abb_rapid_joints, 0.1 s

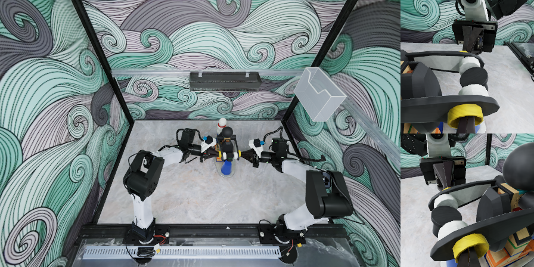R joints 0 90 43 8 -70 -33, 335 -150 161, 28 94 -21, 95 -30 -7, 0. L joints -26 109 65 12 62 25, 335 -28 159, -4 -97 -24, -100 2 6, 0. Camera -138 68 869, 66 -1 -75, 0 -100 0
T_ROB_R: MoveAbsJ [-0.4,89.8,42.5,8.3,-70.3,-33.1], vmax, fine, tool0;
T_ROB_R: g_MoveTo 0.0;
T_ROB_L: MoveAbsJ [-25.9,109.2,65.0,12.3,62.3,25.2], vmax, fine, tool0;
T_ROB_L: g_MoveTo 0.0;

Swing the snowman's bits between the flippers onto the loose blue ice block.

T_ROB_R: MoveAbsJ [0.2,84.6,43.6,7.7,-71.7,-33.4], vmax, fine, tool0;
T_ROB_L: MoveAbsJ [-27.1,106.0,67.1,13.0,62.9,24.8], vmax, fine, tool0;
